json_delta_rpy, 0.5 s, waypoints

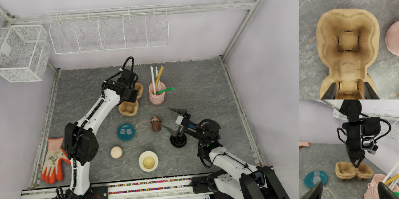R 287 -103 215, 52 85 5, 82 -52 24, 78. L 465 70 101, 33 -11 -94, -31 -95 0, 39. Camera 54 -17 895, 43 -2 -90, -9 -100 -2

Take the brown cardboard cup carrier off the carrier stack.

{"right": {"position": {"x": 0.5, "y": 0.3, "z": 0.9}, "rotation": {"roll": 0.1, "pitch": -0.2, "yaw": 0.0}, "grip": 0.85}, "left": {"position": {"x": 6.4, "y": 1.6, "z": -14.9}, "grip": 0.41}}
